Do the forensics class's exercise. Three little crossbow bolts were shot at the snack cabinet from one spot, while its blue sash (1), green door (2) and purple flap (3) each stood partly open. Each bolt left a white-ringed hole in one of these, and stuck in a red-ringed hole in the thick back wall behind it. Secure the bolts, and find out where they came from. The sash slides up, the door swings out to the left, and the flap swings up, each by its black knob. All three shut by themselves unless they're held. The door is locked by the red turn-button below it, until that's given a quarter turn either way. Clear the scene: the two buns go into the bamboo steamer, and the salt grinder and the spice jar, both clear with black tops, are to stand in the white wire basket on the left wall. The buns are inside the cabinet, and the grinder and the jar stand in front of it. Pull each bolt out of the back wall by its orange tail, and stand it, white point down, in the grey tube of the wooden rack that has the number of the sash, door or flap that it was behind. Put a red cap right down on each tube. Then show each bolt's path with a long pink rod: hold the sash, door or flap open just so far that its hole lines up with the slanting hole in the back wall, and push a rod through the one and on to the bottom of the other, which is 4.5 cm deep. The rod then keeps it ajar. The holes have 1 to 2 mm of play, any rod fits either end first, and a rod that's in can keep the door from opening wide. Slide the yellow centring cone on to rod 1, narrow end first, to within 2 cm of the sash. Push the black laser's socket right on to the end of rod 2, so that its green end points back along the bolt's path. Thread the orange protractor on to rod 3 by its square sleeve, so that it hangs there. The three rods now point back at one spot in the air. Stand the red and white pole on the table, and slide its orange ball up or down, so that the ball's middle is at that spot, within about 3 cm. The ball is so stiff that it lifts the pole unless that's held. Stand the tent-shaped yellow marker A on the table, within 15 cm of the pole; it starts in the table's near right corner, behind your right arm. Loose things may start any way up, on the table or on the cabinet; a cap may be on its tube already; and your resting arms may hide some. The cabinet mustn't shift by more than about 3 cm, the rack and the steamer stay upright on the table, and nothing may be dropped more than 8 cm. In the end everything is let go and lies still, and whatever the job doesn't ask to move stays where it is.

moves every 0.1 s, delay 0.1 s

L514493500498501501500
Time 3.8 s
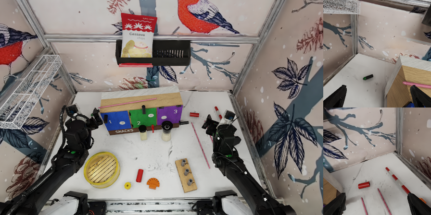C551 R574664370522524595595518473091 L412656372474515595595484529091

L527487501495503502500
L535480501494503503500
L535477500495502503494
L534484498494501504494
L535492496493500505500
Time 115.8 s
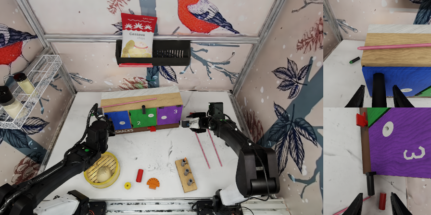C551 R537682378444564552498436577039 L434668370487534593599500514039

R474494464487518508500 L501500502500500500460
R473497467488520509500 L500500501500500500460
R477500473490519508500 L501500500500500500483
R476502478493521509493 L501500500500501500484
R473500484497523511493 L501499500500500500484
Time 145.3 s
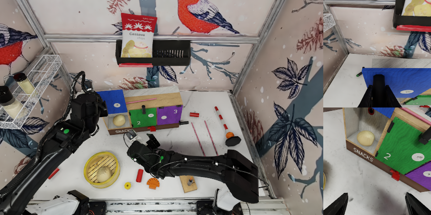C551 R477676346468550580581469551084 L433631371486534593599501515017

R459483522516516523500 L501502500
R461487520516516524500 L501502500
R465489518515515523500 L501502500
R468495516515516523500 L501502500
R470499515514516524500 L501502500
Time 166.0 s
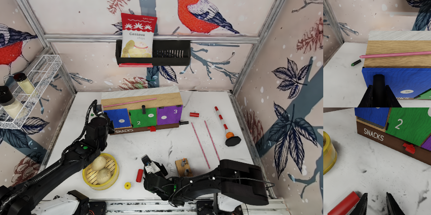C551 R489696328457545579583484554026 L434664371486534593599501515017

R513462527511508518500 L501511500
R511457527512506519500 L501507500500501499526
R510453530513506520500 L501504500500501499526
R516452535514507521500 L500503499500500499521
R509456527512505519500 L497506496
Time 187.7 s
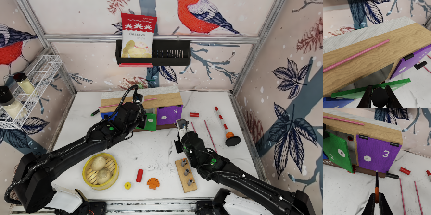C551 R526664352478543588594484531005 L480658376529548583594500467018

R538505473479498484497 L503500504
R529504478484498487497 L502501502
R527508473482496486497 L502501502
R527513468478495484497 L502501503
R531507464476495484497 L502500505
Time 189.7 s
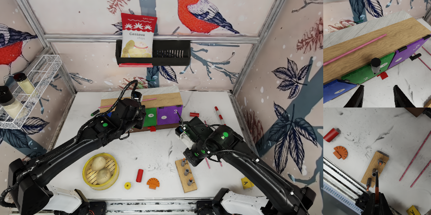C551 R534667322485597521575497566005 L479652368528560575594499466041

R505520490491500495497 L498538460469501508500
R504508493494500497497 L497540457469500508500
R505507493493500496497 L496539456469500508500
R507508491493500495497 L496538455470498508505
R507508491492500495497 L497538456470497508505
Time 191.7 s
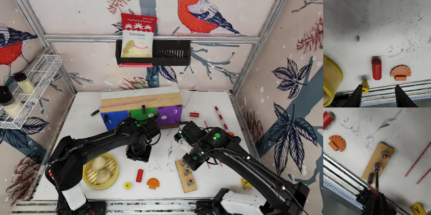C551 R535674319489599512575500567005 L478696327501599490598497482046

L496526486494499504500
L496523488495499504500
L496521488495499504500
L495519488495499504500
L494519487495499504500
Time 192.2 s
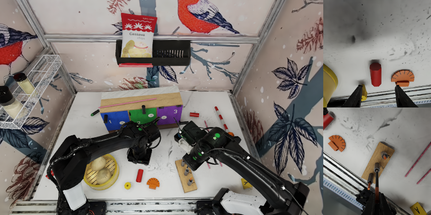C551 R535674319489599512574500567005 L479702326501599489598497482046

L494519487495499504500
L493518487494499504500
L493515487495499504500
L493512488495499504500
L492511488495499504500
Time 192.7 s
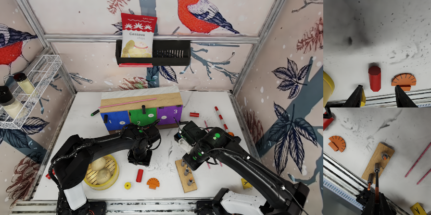C551 R535674319489599512575500567005 L479704326502599488598496483046

L493509488495500504500
L492509488495500505500
L492509487495500505500
L492508488495499505500
L494505491496499503500
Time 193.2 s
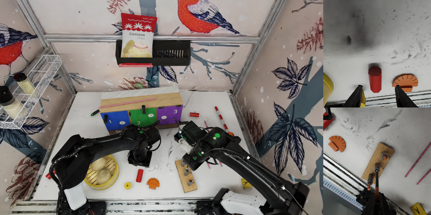C551 R535674319489599512575500567005 L479706324500599487598497483046

L495502495497499502500
L497500497
L498500499
hold
hold
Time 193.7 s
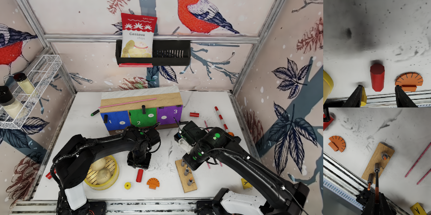C551 R535674319489599512575500567005 L477707323498599484599499483046

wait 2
R500501499499500499497
R500502499498500498497
R501503499498500498497
R501503499498500498497
R501502498497500498497
R501503498497500497497
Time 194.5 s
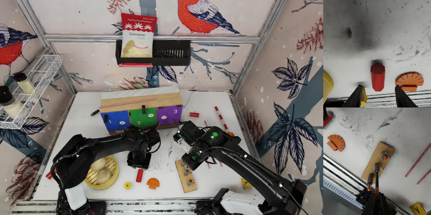C551 R534675319491599510574500567005 L477707322498599484599499483046

R501504498497500498497
R502504498
R502505498
R502507498
R500510500
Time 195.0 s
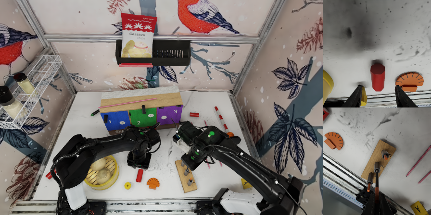C551 R535678319493600507575500567005 L477707322498599484599499483046

R499512501
R498514502
R498514502
R498517502503500502497
R499517501
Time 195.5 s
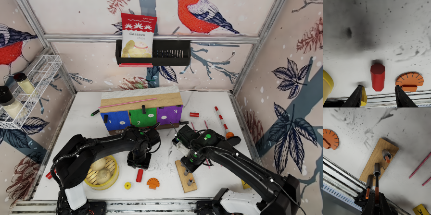C551 R535684318494600506575500566005 L477707322498599484599499483046

R499516501502500501497
R498508502
R499506502
R499507501
R500508500
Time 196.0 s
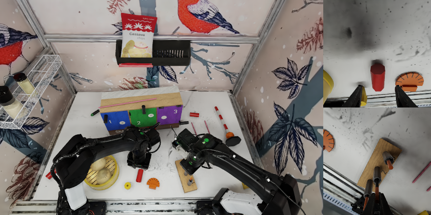C551 R535690318494600507575500566005 L477707322498599484599499483046

R500508500
R500507501
R500507501
R500506500
R500503500
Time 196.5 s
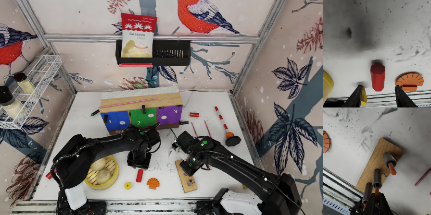C551 R535694318494600507575500566005 L477707322498599484599499483046

hold
hold
hold
R500499500501500500527 L500507499
R500499501501500500527 L500514497500499500500
R501499501500500500519 L500521496
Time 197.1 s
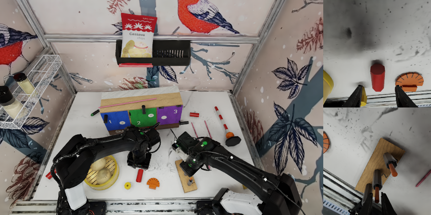C551 R535694318493600507575500566021 L477708322498599484599499483046

L499524495500497500500
L502524496501497499500
L503522496501497499500
R501492500 L505515498501498498500
R501487499 L505509499
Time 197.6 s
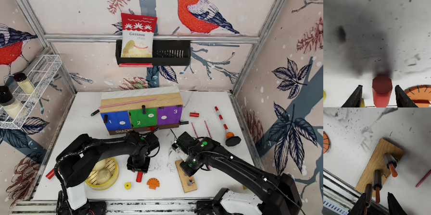C551 R535694318493600507575500566030 L476716320497598483599501485046

R501486500 L504504500
R500483500 L503502499
R501485499 L501502498
R501485499 L500502497
R502486499 L500501497
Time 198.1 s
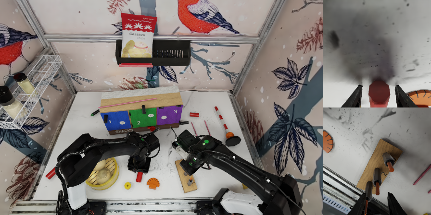C551 R535690319493599508575500567030 L477717321499599484599499486046

R501486499
R502486498
R501487499
R501490499 L500499500501500500460
R501492499 L500499500501500500460
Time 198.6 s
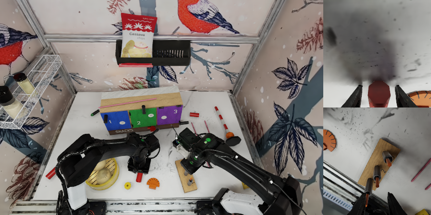C551 R535687318493599508575500567030 L477718320499599483599499487026

R501494499 L500499501501500500474
R500494500 L500499501501500500475
R499494501 L500499501501500500475
R499494501 L500499501501500500475
R499496501
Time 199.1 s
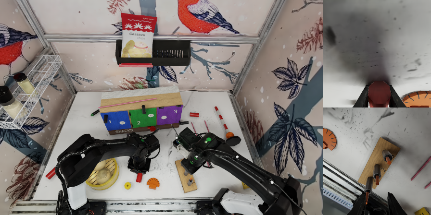C551 R535686318493599507575500567030 L477718320498599483599499487025

hold
hold
hold
hold
hold
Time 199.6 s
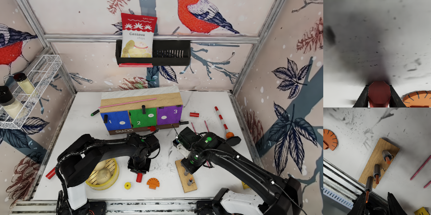C551 R535685318493599507575500567030 L477718320499599483599499487026

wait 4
R504491509505501505500 L500490500
R508481518509503511500 L500481500
R511473525512504516500 L504465501502503498490
R510469528514502518500 L509452502505505496490
R509470527515500518500 L518452504510510492490
R510470527515499518500 L521458503513513490490
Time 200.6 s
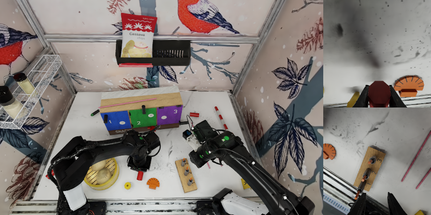C551 R542678325482596520580503560030 L480708321503599488599495485026

R514469525517499517500 L523468503514515490490
R517467524519499517500 L525472505515516489490
R520469522519500516500 L530473509517516487490
R521470521519500515500 L533472511518516486490
R511477516515497512500 L527478511515512488490
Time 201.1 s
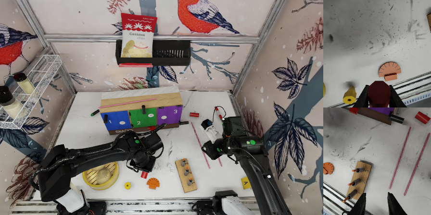C551 R555667335468585542586508550030 L488696320517598504592485465026

R499484511511494508500 L528479511516512488490
R491490507507492505500 L531478511517513487490
R491492505506494504500 L535476510519515485490
R493493505505496503500 L537475509520515484490
R494494505504497503500 L538475509521515483490
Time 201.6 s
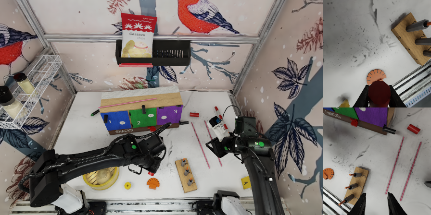C551 R557664336463580546584509553030 L497689320531594516584480450026

R495495505504498503500 L540475509522514483490
R496495505503498502500 L542473510523514482490
R497497503502499502500 L543472510524513481490
R498499502 L544470510524513480490
L544468510525512479490
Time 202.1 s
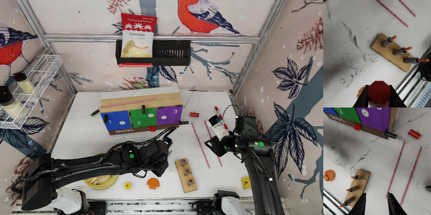C551 R555663337460578548583509555030 L509684320550582528571479432026

L545466510525511478490
L545465509526511477490
L544465507526510476490
L544465506526509476490
L542468505526508476490
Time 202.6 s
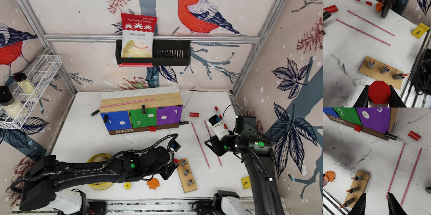C551 R555662338459577548583509555030 L522677320571559537555485418026

L541470505526507476490
L536476504526506476490
L533477502525506476490
L525476503520504480490
L519479503515502483490
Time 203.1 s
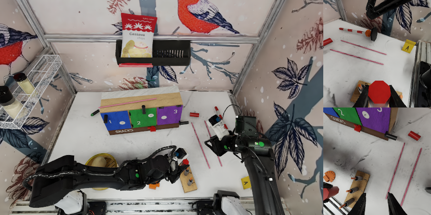C551 R555662338459577548583509555030 L532676319584535541546495411026

L514482504512501486490
L511490503509501489490
L509498503508501492490
L508499502507501493490
L507499502506501493490
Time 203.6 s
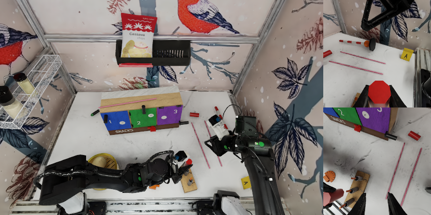C551 R555662338459577548583509555030 L535675320587524543545497411026

L507500501506501494490
L507497501505501494490
L506496501505501495490
L505494501505501496490
L505494501504501496490
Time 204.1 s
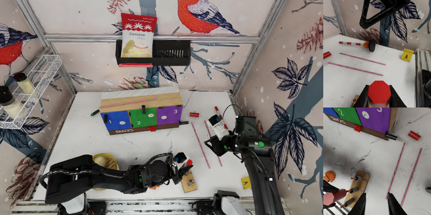C551 R555662338459577548583509555030 L535677320588521543544498410026

L505496501504500497490
L505496501504500497490
L504496501503500497490
L503495501502500498490
L502495501
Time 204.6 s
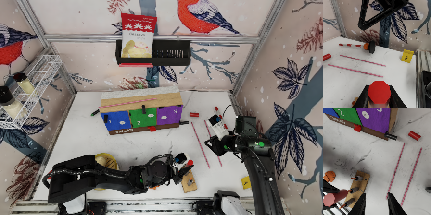C551 R555662338459577548583509555030 L536677320588519543544500410026

L501496501
L501498501
hold
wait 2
L501505502500500498490
L502512504501500497490
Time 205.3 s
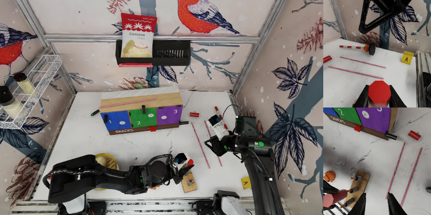C551 R555662338459577548583509555030 L536676320589517543544500410026

L502517502501500497490
L500518500
L498515498
L497517499
L496521499
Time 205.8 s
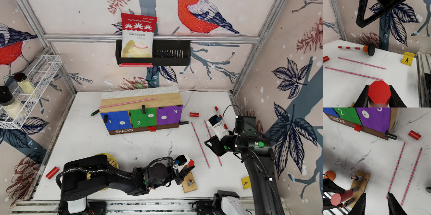C551 R555662338459578548583509555030 L538680320589513543544499410026

L495522499
L496516499
L496512499
L496515499
L495518499499500503490
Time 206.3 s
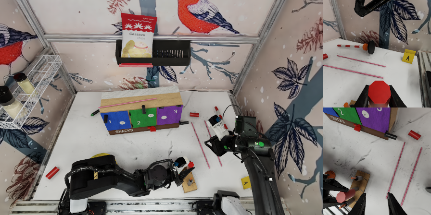C551 R555662338459578548583509555030 L538684320589511544544499410026

L495519498498500504490
L495522498498501505490
L495525498498501506490
L495527498498501507490
L495529498498501507490
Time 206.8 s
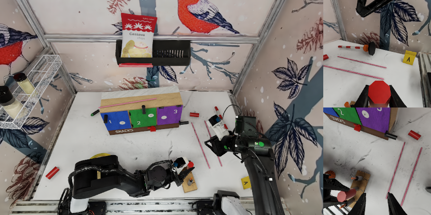C551 R555662338459578548583509555030 L538686321589510544545499410026

L495521498498501505490
L495518498498500505490
L495518498498500506490
L495518498498501506490
L495518498498501506490
L495518498498501506490
L495518498498501506490
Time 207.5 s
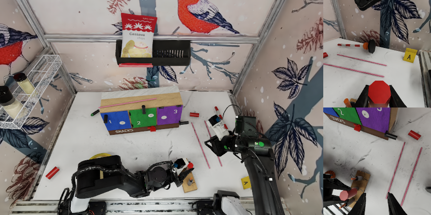C551 R555662338459578548583509555030 L538687321589510544545499410026

L495518499498500506490
L496518499498500506490
L496517499498500506490
L496517499498500506490
L497517499498500506490
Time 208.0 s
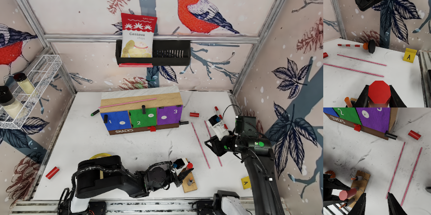C551 R555662338459578548583509555030 L538687320589510544544499410026

L497515500498500505490
L497515500498500505490
L497515500498500505490
L498515499498500505490
L498514499499500505490
L498514499499500505490
L498514499499500505490
L498514500498500505490
L497514500498500505490
L498514500498500505490
L498514499498500505490
L498506499499500505490
L498498499499500505490
L497491500499500505490
L497483500499500504490
L498483500
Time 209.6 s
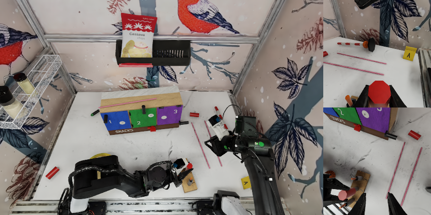C551 R555662338459578548583509555030 L537688320589514544544500410026

L501481501
L505468502502500492490
L505467502502499492490
L505467502502499491490
L505467503502499491490
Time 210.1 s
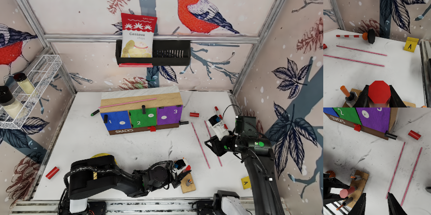C551 R555662338459578548583509555030 L536692319588523543544501410026

L506469502503500491490
L506470502503500491490
L507470502503500490490
L506471502503500490490
L506471502503500490490
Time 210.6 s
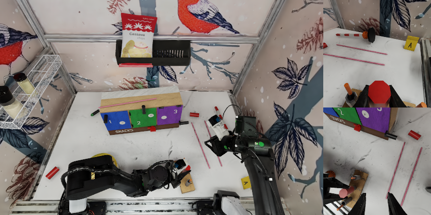C551 R555662338459578548583509555030 L535691319587525543544501410026

L506472502503500490490
L506472502503500490490
L506474502502500491490
L503485501501500494490
L499504500
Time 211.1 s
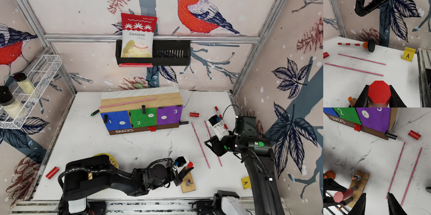C551 R555663338459578548583509555030 L538682320589514543544500410026

L497516499499500504490
L497517499499500505490
L497517499499500505490
L497516499499500504490
L498515499499500504490
L499513499499500504490
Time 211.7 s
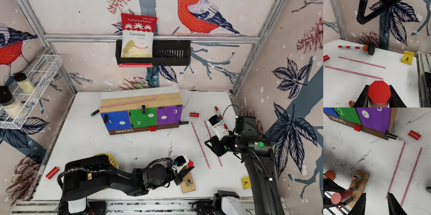C551 R555663338459578548583509555030 L537681320589513543544499410026

L499508500
L499504500
L499504500
L500503500
L500502500
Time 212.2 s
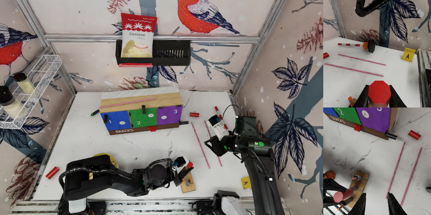C551 R555663338459578548583509555030 L537683320589515543544500410026

hold
hold
hold
hold
L500498500
